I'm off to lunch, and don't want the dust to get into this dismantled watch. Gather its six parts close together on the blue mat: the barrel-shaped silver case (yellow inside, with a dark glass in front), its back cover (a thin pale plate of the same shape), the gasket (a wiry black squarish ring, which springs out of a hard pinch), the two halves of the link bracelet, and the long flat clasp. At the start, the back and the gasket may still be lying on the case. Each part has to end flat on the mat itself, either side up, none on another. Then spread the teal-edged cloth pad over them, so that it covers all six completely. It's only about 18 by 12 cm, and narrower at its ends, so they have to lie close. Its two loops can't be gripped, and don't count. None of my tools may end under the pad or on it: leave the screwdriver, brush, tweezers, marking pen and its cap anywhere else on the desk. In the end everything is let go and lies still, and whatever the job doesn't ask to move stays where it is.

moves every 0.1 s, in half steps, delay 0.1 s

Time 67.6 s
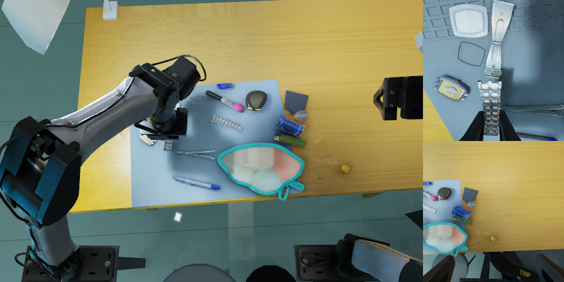C571 R584640319498589545600501504092 L475703325499600499600501495018

L514486542498522501500
L519488549500522500500
L515490544500520500500
L508490531499516503500
L505486526500514500500
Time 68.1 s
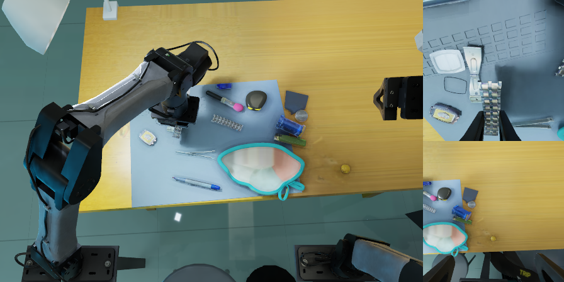C571 R584640319498589545600501504092 L480704333499600499599501484018

L498492520500510500500
L494496513500506500500
L494500513
L496502514
L498502518
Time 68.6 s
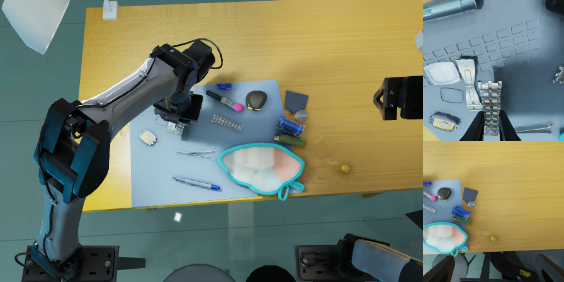C571 R584640319498589545600501504092 L481705334498600498598501481018

L500500519
L500494519
L501488521505502496500
L501486521507502496500
L501486521507502496500
